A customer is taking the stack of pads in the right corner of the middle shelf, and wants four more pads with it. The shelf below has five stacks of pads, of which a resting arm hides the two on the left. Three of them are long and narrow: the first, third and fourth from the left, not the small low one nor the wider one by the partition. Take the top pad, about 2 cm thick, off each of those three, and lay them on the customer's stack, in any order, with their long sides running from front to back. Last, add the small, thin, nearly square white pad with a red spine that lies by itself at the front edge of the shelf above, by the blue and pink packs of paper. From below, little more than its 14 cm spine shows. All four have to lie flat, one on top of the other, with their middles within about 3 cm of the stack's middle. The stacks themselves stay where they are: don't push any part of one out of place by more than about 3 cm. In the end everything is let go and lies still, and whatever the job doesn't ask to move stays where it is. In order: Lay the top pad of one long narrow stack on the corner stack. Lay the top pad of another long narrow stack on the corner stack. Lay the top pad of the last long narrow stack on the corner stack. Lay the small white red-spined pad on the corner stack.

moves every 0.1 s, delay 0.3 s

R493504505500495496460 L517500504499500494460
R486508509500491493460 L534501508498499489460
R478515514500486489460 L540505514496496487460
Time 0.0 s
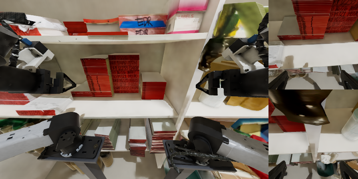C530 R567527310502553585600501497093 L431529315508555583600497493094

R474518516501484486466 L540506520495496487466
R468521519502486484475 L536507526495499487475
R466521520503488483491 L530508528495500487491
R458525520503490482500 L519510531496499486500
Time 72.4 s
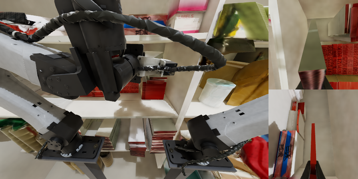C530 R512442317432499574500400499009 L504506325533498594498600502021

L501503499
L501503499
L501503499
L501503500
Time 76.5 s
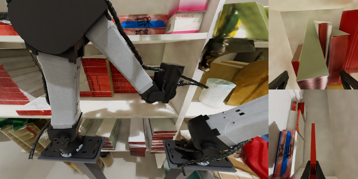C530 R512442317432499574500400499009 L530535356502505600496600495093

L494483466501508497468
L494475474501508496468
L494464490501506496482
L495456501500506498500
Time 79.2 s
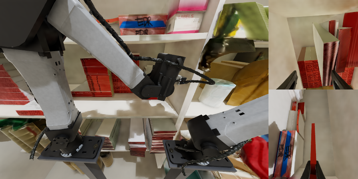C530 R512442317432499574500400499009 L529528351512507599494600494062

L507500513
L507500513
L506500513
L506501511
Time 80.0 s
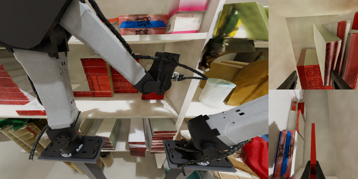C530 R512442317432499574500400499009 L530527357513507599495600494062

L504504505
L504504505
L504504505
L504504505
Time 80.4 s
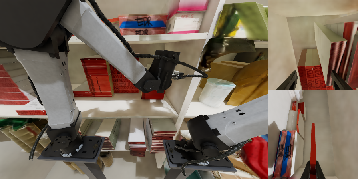C530 R512442317432499574500400499009 L530526359512506599496600494062

L504504504
L503505502
L501504501
L500502500
hold
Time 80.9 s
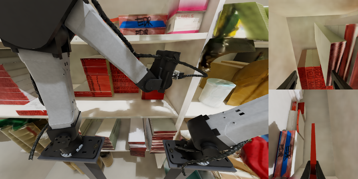C530 R512442317432499574500400499009 L531526360512507599496600494062

hold
L499501490500499500500
L497502480500498500500
L482503476499496501532
L466503475499495502532
L445501480498492502518
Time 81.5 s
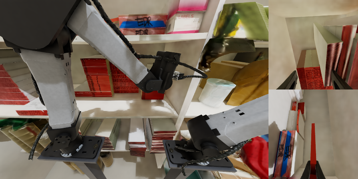C530 R512442317432499574500400499009 L531527360512507599495600494062

L434494485499490500500
L430494489499489498500
L428499493499488499500
L427504497498487501500
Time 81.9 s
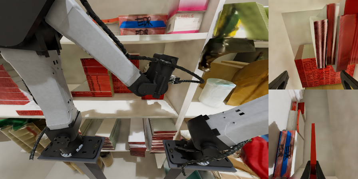C530 R512442317432499574500400499009 L522529354508509599492599492093

L427506498498488502500
L428507497498488502500
L428508496498489502500
R497505496500501502492 L430509496497489502500
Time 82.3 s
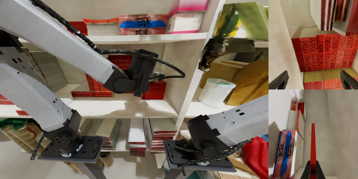C530 R512442317432499574500400499009 L501527353497510599495599490093

R493510493499502503492 L432510495497490502500
R483522483498499503492 L435512494496490502500
R477528479498499503492 L437515492496491502500
R475535473497499503492 L438517491495491502500
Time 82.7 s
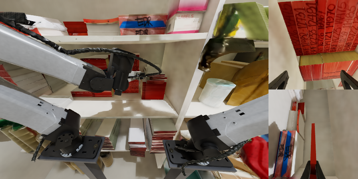C530 R512442317432499573500400499009 L480528354485511598497599488093

R476536470497499503492 L439518489494492502500
R479537467496500504492 L441517487495491502500
R480538467496500504492 L444517486495491503500
R482542467495501504492 L450517485495491503500
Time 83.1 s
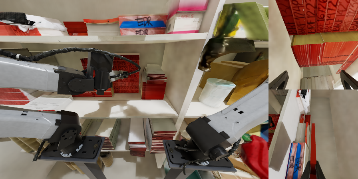C530 R503453307424502565497400500009 L458528354472513595501599487093

R483545468495501504492 L455515485496492502500
R486550473495502504492 L464515486496494502500
R488553479494503504492 L470515487496495502500
R492555494494507504492 L480513490496497502500
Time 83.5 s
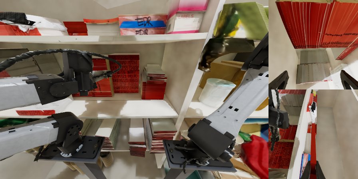C530 R493470293419505559495400501009 L433529349455513588507599489093

R496555506495509504492 L485512492496499502500
R504544528497515504492 L494511496497501502500
R511531546499520504492 L499510499497502502500
R519514557500525506492 L504509501497503502500
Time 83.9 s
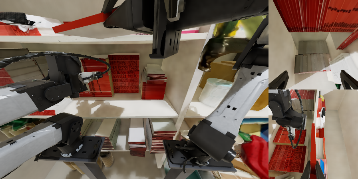C530 R487490286420508559492400502009 L421531345445514583509599489093

R521508556501525505492 L504507501498503502500
R522507552502524503492 L503507500498502502500
R522506550503524502492 L502506500
R522508547503523501492 L502505500
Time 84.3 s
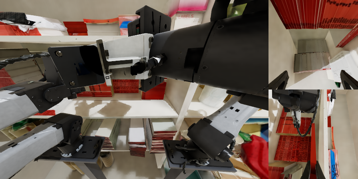C530 R491501300434507575495400504009 L420532344445515582509599488093

R523509546503522500492 L502502500
R524509545502522501492
R524509544502521502492
R523511542502520501492
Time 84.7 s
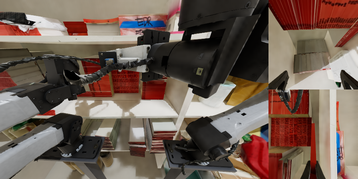C530 R500503318457503590499400503009 L420533344445516582507599486093

R522515541501520499492
R519516537501518498492
R518516534500516498492
R516514529500513499492
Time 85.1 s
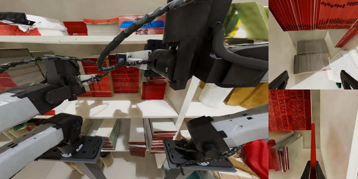C530 R511505333485501599502400501009 L420533344446516583507599486093

R515512526500511499492
R511511520500508499492
R508511516500506499492
R503508509
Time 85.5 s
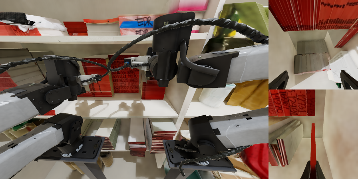C530 R519509344506502600500400502009 L420533344446516583507599486093

R500505504
R498504501
R498505500
R498506500
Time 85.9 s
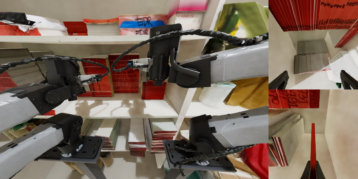C530 R523512349514502599499400502009 L420533344446516583507599486093

R498506500
R498505500
R498503500
R499502500
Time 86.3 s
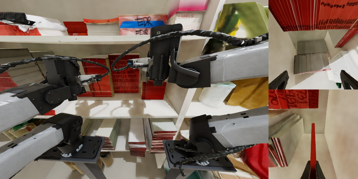C530 R523512349514502599500400502009 L420533344446516583507599486093

hold
hold
hold
hold
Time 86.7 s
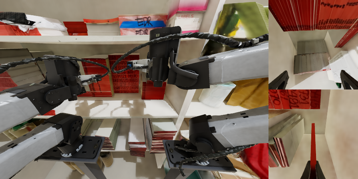C530 R522513349513502599499400502009 L420533344446516583507599486093

R498497506503504504492
R495494513506508508492
R493498520508511508492
R494502524507514506492
R496501525507515506492
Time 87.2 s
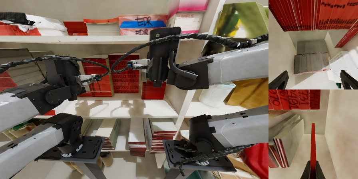C530 R521513350514501599500400501009 L420533344446516583507599486093

R498497524508516507492
R494496527508516504492
R491499529506516501492
R494502535501515495492
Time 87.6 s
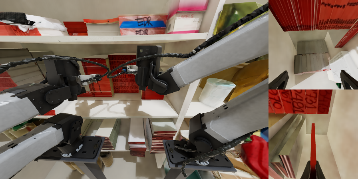C530 R517520358524499597497400499009 L420533344446516583507599486093

R497503541497515491492
R504503537495510494492
R505508531493506498492
R506508522493502502492
